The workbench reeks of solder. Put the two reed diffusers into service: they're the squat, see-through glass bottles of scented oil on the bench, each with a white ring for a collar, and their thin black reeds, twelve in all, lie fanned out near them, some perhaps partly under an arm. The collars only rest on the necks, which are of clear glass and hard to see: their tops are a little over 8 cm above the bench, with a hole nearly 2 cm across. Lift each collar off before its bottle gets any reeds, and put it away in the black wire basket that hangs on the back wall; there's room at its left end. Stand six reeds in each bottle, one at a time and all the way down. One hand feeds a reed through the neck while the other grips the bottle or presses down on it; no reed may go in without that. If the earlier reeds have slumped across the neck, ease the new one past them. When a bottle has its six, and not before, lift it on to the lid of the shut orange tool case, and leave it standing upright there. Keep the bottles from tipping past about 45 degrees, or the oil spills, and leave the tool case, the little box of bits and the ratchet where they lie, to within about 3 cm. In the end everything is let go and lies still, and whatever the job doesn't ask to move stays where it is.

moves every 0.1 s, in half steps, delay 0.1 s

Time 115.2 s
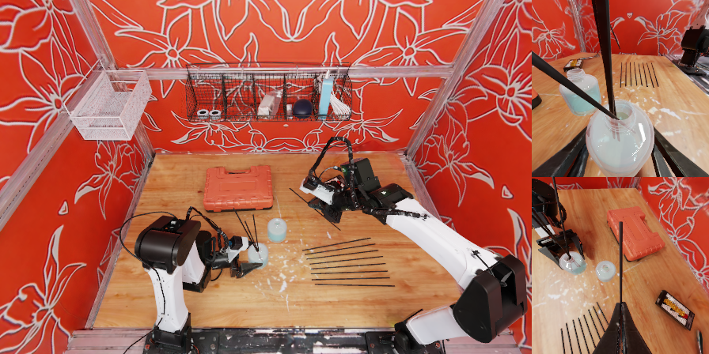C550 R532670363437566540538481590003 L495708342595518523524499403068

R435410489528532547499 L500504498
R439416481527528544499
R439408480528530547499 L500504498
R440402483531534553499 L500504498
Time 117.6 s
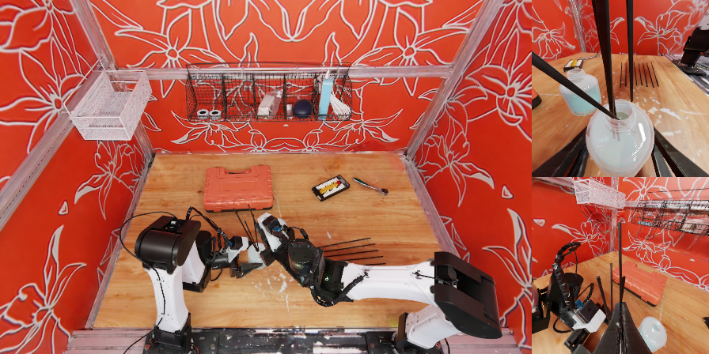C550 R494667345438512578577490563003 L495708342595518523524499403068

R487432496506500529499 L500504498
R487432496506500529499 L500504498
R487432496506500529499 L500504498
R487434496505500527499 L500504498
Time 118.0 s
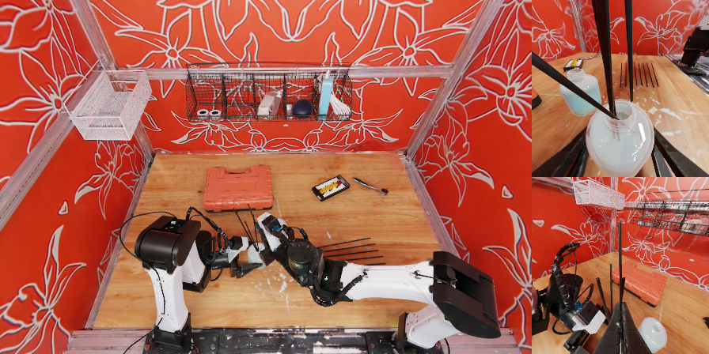C550 R493666345439511578578491562003 L495708342595518523524499403068

R493444497505500524499 L500504498
R502470500502502512499 L500504498
R504484501501502506499 L500504498
R504496501 L500504498
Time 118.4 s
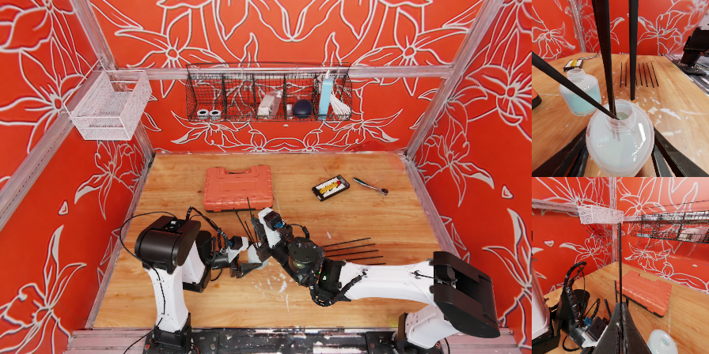C550 R491659345437502578578499563003 L495708342595518523524499403068

R504500501 L500504498
R504502499 L500504498
L500504498
L500504498
L500504498
L500504498
L500504498
R502502502 L500504498
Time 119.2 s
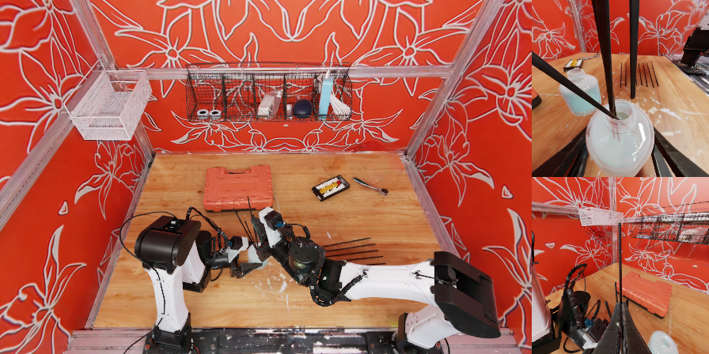C550 R491658344437502578578499563003 L495708342595518523524499403068

R502504502 L500504498
R500504502 L500504498
L500504498
L500504498
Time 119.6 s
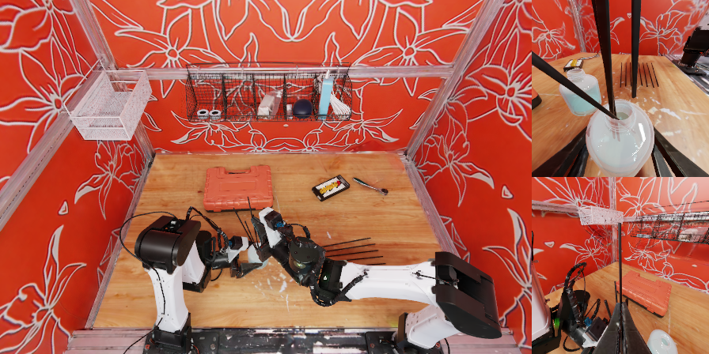C550 R491659344437503578578499563003 L495708342595518523524499403068

L500504498
R499504504 L500504498
R500510508 L500504498
R498514511 L500504498
R496516513 L500504498
R494522509 L500504498
R494530509 L500504498
R496536509
R498542509 L500504498
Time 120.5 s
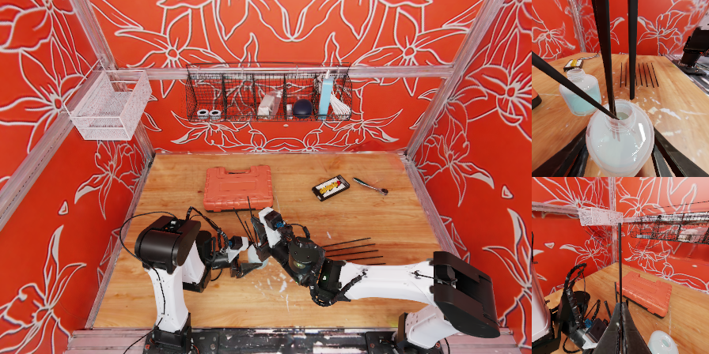C550 R491659345438502578578499562003 L495708342595518523524499403068

R499544506 L500504498
R499542506 L500504498
R499536506 L500504498
R499530506 L500504498
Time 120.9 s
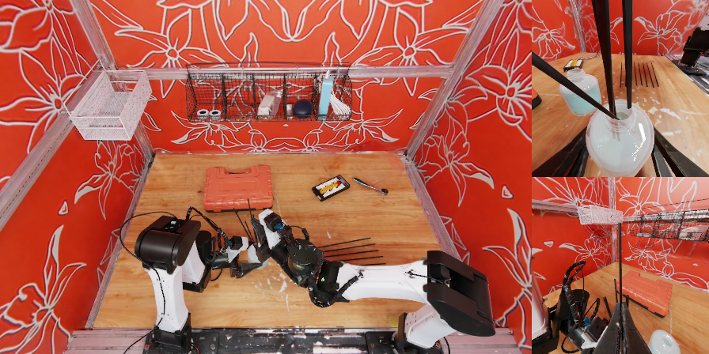C550 R491661345438502578578499562003 L495708342595518523524499403068

R499528506 L500504498
R499530506
R499528504 L500504498
R498516502 L500504498
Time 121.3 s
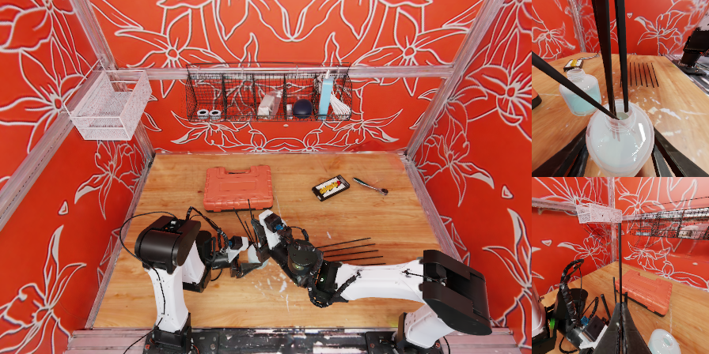C550 R491663346438502579579499562003 L495708342595518523524499403068

L500504498
L500504498
L500504498
L500504498
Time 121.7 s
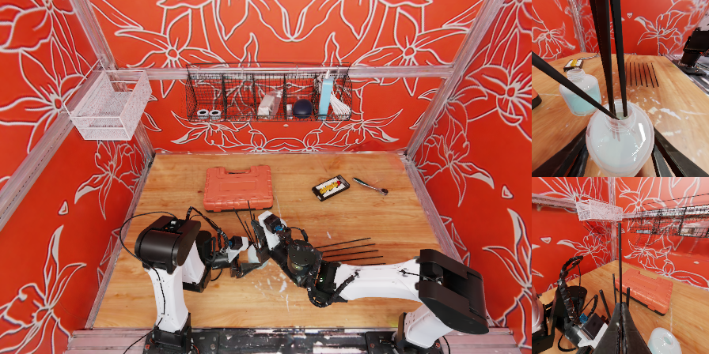C550 R491665346438503578578499562003 L495708342595518523524499403068

R506500501 L500504498
R511498504
R511498504 L500504498
R511492502505500503499 L500504498
R512488498509500506499 L500504498
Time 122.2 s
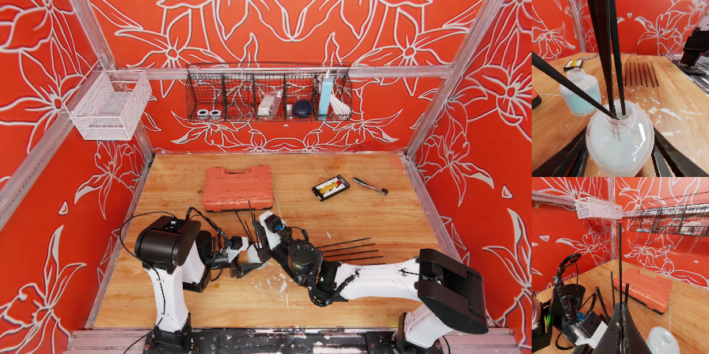C550 R492666346437503578578498563003 L495708342595518523524499403068

R510488498509500506499 L500504498
R508488500507502505499 L500504498
R505494503
R505504503 L500504498
